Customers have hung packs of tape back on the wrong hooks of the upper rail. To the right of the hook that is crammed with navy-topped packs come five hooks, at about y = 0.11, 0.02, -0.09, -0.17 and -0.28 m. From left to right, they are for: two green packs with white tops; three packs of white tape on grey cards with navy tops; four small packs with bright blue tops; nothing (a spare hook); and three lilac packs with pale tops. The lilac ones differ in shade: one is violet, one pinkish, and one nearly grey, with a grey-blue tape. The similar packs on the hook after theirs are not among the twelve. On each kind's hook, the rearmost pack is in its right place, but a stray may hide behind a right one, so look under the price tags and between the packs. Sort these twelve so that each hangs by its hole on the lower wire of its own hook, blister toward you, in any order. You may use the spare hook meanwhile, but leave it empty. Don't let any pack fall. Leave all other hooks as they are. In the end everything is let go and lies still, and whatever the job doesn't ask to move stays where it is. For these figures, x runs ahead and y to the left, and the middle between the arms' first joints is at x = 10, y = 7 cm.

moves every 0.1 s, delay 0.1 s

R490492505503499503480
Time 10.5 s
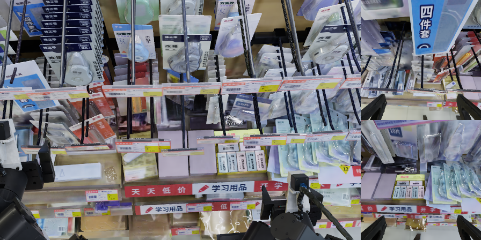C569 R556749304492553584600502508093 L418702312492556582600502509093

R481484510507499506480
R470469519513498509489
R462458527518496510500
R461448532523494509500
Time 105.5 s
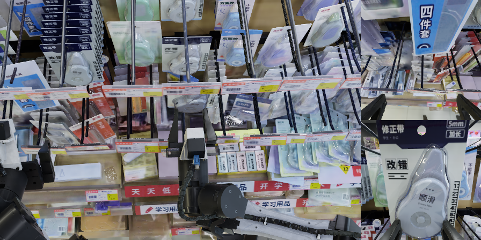C569 R500690330495471596600502506051 L418702312492556582600502509093

R494498501502497497490
R495498501501497497490
R495499501501498497490
R495499501501498497490
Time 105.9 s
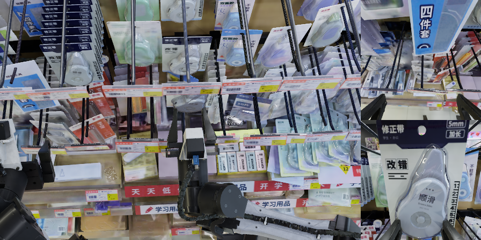C569 R500690330494471595600501507050 L418702312492556582600502509093

R496498500501498498490
R496498500501498498490
R496498500501498498490
R496498500501498498490
R496498500501498498490
R497499500
R497499501
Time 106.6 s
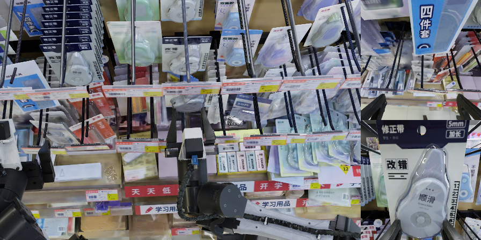C569 R499689330492470595600500508050 L418702312492556582600502509093

R499500501
hold
hold
hold
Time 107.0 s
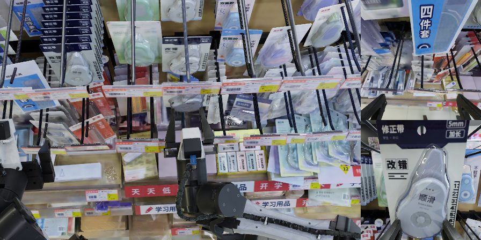C569 R498689330492470595600499509050 L418702312492556582600502509093

R502499503501501499490
R504499505
R504499506501502499490
R502499503
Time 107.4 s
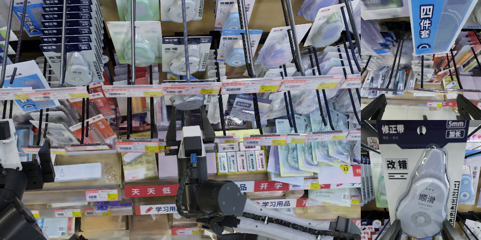C569 R499689331493469595600498507050 L418702312492556582600502509093

R500499501
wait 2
R499501502500501499490
R499503505500502498490
R499503506
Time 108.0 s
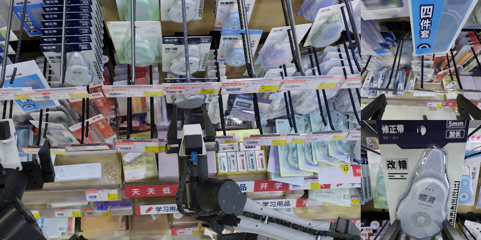C569 R499689332493469595600498506050 L418702312492556582600502509093

R498503506
R498500506502501498490
R498498507503500497490
R498499506503500497490
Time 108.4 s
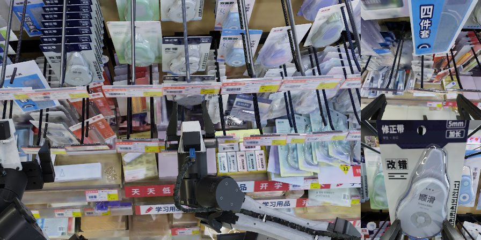C569 R499690334494468595600496505050 L418702312492556582600502509093

R500500505501501498490
R500503505500502498490
R500503504
R499503503
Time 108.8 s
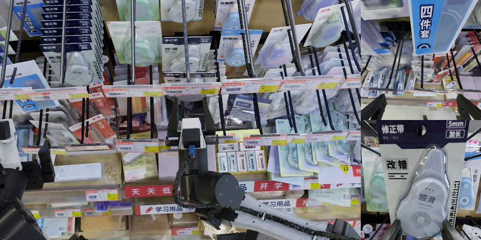C569 R500689335495467594600495504050 L418702312492556582600502509093

R499502501
hold
R499502501
R499502501
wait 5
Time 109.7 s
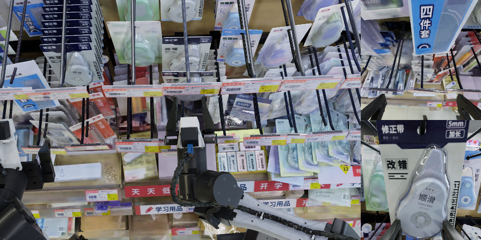C569 R499690336495467594600494503050 L418702312492556582600502509093

hold
hold
R496505511498496503490
R491509522496492505490
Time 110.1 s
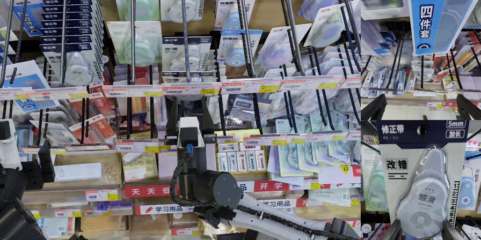C569 R500690336495467594600494503050 L418702312492556582600502509093

R490508528496491506490
R489505528496491506490
R492502519497494505490
R496500510499496503490
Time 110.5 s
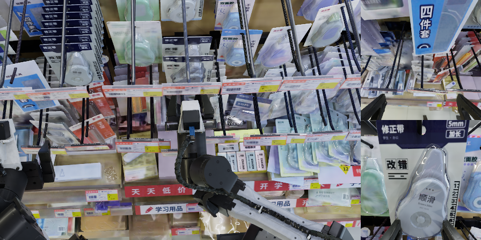C569 R499691345493470595600497506050 L418702312492556582600502509093

R497500503499497502524
R499499501500498502524
R499499501500499501517
hold
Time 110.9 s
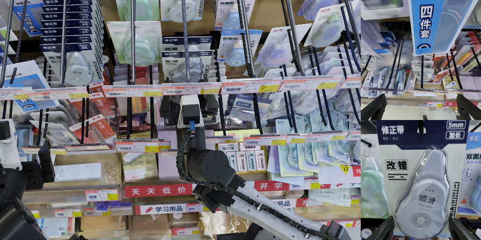C569 R498692346492470595600498508073 L418702312492556582600502509093

hold
hold
R504503488498502501500
R508507476498504500500
R514507468498503500500
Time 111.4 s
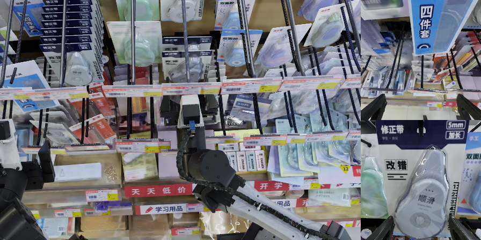C569 R498692345492470595600499508073 L418702312492556582600502509093

R520507466499502500500
R533509478497499498495
R541514489495496496495
R534518497494495493500
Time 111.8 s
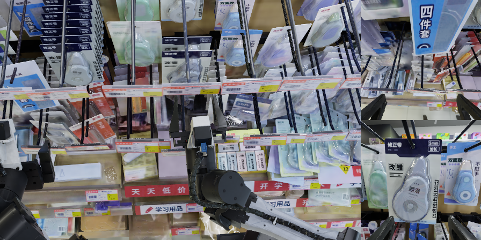C569 R508691335491469595600500510068 L418702312492556582600502509093

R528517501494492494500
R520517503494490495500
R521516505493489496500
R525509501495489499500
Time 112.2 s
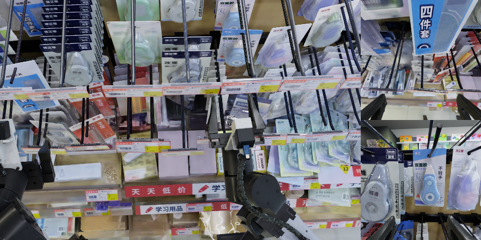C569 R522690335490469595599500510068 L418702312492556582600502509093

R526502498497489501500
R517502498498488502500
R515501502498489501500
R516499507499491501500
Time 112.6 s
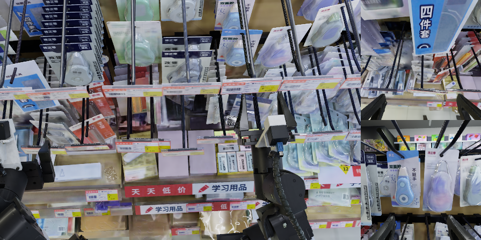C569 R535689336491469595600500510068 L418702312492556582600502509093

R513496506500493501500
R508494513501494501500
R502494519502494501500
R505491521504498501500
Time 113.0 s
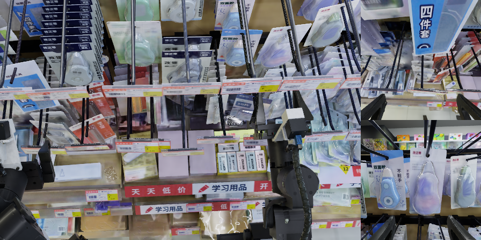C569 R542688340490470595599500511068 L418702312492556582600502509093

R507489517505500501500
R505487511506501501500
R505486507506503501500
R503488505505503501500
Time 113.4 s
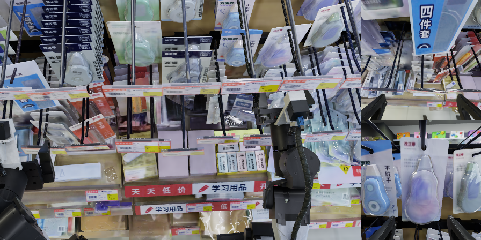C569 R544689348490470595599500511068 L418702312492556582600502509093

R504490505504504501500
R504492502503504501500
R503495502502503501500
R502497501501502501500
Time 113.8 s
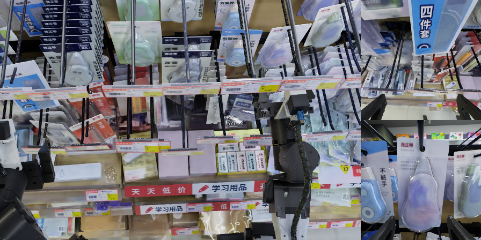C569 R544688350490470595599500510068 L418702312492556582600502509093

R502499502
R501499501501502500500
R501498500
R501498499
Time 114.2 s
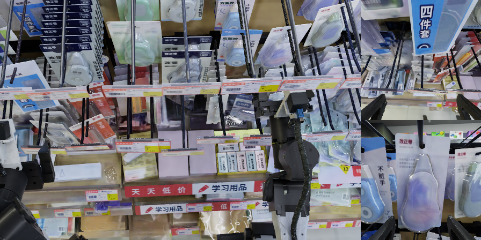C569 R544689351490471595599500510068 L418702312492556582600502509093

R502498499
R502497499
R502497499
R502497499
R502497499
R502497499
R502498499
R502499499
hold
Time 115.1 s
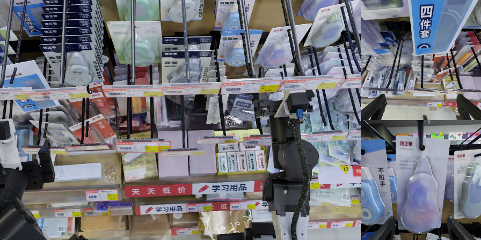C569 R544688351491469595600500509068 L418702312492556582600502509093

hold
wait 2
R500499505
R500498508
R500497511
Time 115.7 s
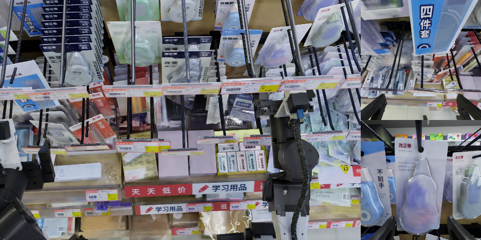C569 R545688351492469595600500508068 L418702312492556582600502509093

R500497510
R499494507
R499493506
R499492503
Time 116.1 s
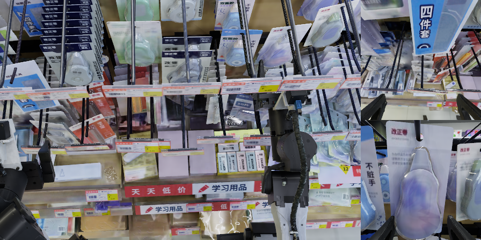C569 R544689356492471595600500508068 L418702312492556582600502509093

R500493502
R499495502
R499496501501499500473
R499496500501499500473
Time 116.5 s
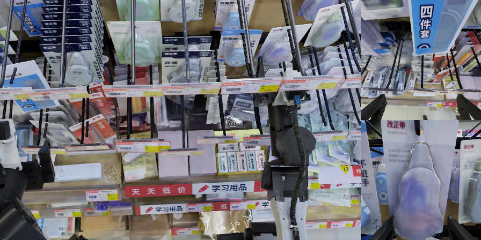C569 R544690358492472596600500508064 L418702312492556582600502509093

R499495499501499500483
R499495499501499500483
R499495499501499500483
R499495499
R499495499
R499495499
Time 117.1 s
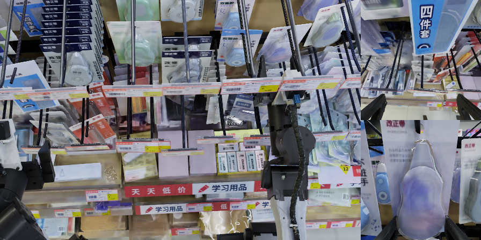C569 R544690358492472596600500508059 L418702312492556582600502509093

R499497499
R500498499
hold
hold
R499499499
R498499499
R498499499
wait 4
R499510489497499501490
R499521478493498501490
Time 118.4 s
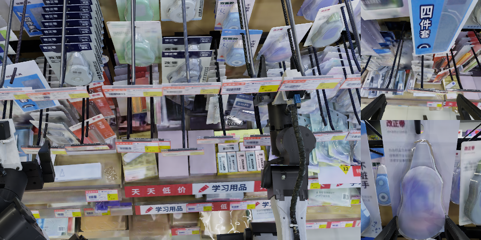C569 R544689358492471596600500509059 L418702312492556582600502509093

R499521480493498501490
R500521474493498502490
R501520473493498502490
R500518479494498502490
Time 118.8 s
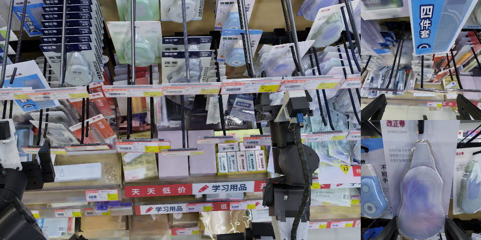C569 R544689348491471595600500510059 L418702312492556582600502509093

R500512479494498502490
R500502476496498502490
R497500475497496501490
R495497471498494501490
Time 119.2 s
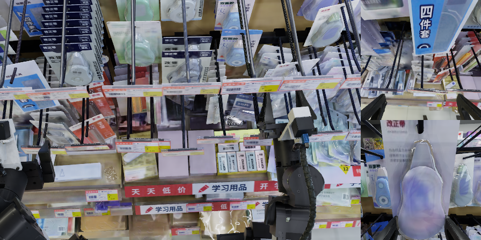C569 R545688338490470595599500511059 L418702312492556582600502509093

R499503477498491501490
R504508484498489501490
R516512493497490501490
R520513499497488500490
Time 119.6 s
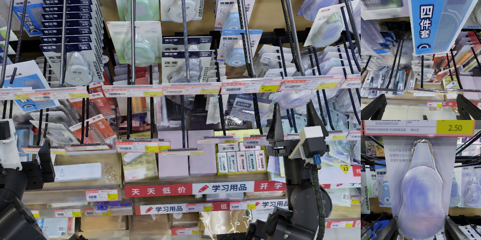C569 R550685330490468594599499510059 L418702312492556582600502509093

R511509500498487500490
R513508502498488500490
R517510502498491500490
R528511501498497500490
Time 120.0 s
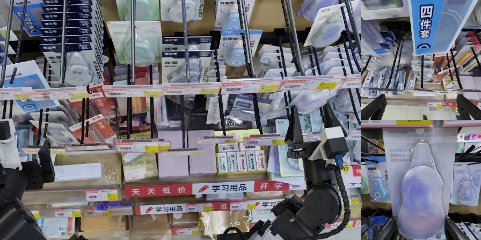C569 R558687330486469594599498514059 L418702312492556582600502509093

R527511502
R522510504499499503490
R518509505499500504490
R518509505499502505490
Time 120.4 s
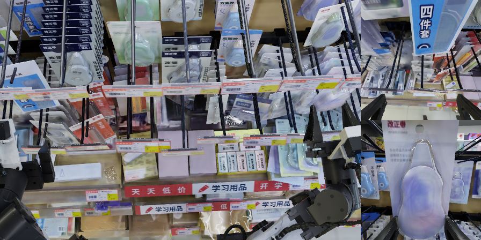C569 R567688331486471595599496514059 L418702312492556582600502509093

R519510505499503506490
R520510505499503507490
R519510505499503507490
R515504506500503506490
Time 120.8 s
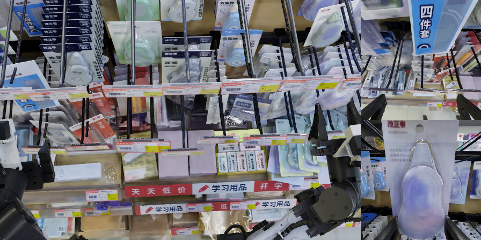C569 R570689332487471595599496513059 L418702312492556582600502509093

R511498506501504504490
R510497505501504504490
R510498504501505504490
R512503503500505505490
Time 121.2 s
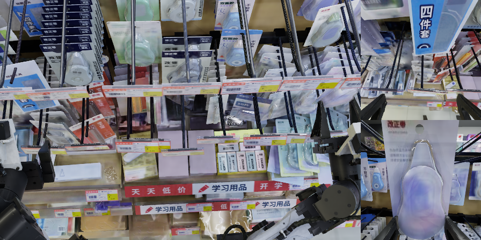C569 R570687333487470594599495513059 L418702312492556582600502509093

R512505504500504506490
R511505503500504506490
R511505503500504506490
R511505503500504506490
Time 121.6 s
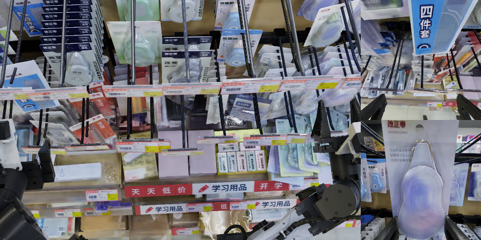C569 R570687333487470594599495512059 L418702312492556582600502509093

R511505503500503506490
R510505503500503506490
R510505503500503506490
R510505503500503505490
R510505503500503505490
R510505503500503505490
R510505503500503506490
R512506504499503506490
R513508505498502506490
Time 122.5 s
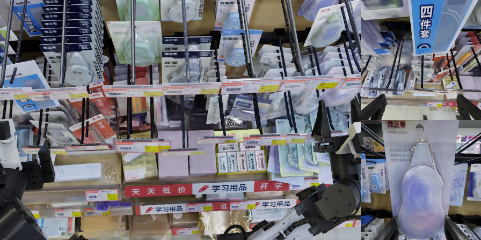C569 R571687333488469594599496511059 L418702312492556582600502509093

R513510506498502507490
R513510506498502507490
R511509506498502506490
R511509506498502506490
